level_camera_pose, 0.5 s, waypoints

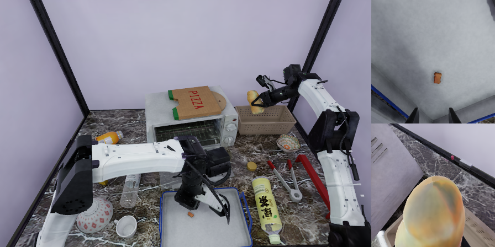R 321 541 758, -68 63 38, 66 29 69, 45. L 10 605 306, 0 100 1, -48 1 -88, 31. Camera 684, -1 66 75, 100 2 0
R580635440432563538566529569045 L502651326500600501452501412031

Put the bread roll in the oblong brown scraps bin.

R581645440433563540566525570041 L503663325501600501444501417030
